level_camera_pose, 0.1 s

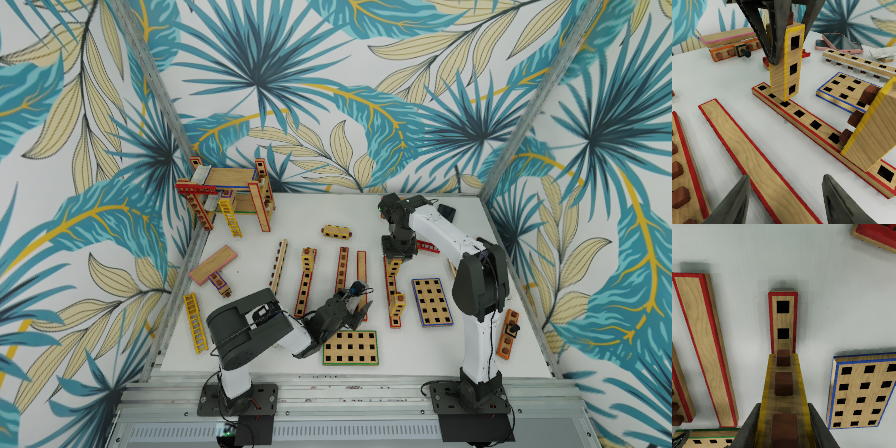R 200 791 485, 1 100 -2, 100 -1 0, 31. L 93 826 372, 66 34 67, 72 -1 -70, 53. Camera 896, 1 78 62, 100 -2 0
R550698371501600498600499500031 L523706343566534567572499430053

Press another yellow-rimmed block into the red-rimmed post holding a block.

R550698371501600497600499500000 L523706343566534567572499430054
